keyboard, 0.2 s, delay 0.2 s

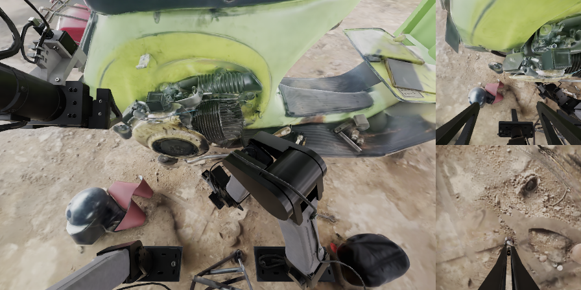R 9 698 164, -23 95 20, 71 3 71, 8. L -248 243 212, -1 88 48, 100 1 0, 92. Camera 747, 1 86 51, 100 -1 0

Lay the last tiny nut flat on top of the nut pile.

R> a1 x5
